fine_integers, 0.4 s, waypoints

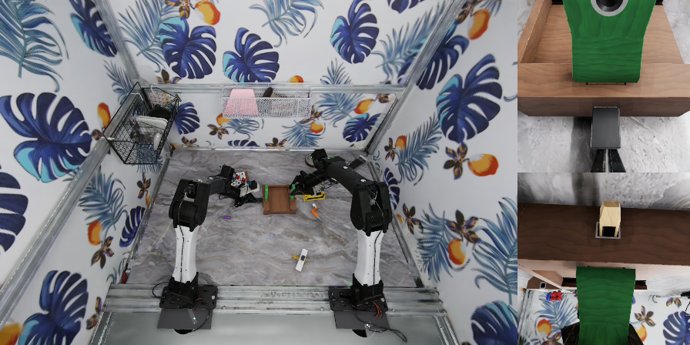R 416 -94 98, -2 71 -71, -100 -6 -3, 31. L 408 80 23, 2 -81 -59, -100 -4 2, 3. Camera -137 54 907, 63 0 -78, 1 -100 0
41638,-9395,9834,-18247,16891,7233,3077,40754,7968,2287,16930,-16132,8442,337

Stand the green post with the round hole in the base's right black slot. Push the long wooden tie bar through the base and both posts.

41649,-9400,9838,-18251,16901,7235,2957,40774,7763,2394,16844,-16210,8578,312
